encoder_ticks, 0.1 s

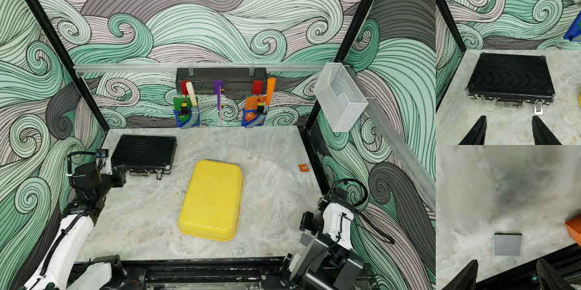R joints -38 70 40 -58 1 -11, 141 -416 59, 2 -2 -100, -46 -89 0, 63. L joints 7 54 39 -10 5 2, 339 328 222, 90 2 -44, 2 -100 0, 48. Camera -126 -55 908, 64 0 -77, -1 -100 0
1619,2844,2500,1386,2054,1927,63,2125,2666,2494,1934,2101,2074,48

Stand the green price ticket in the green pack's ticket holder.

1621,2849,2500,1371,2056,1928,64,2124,2659,2501,1930,2103,2073,48
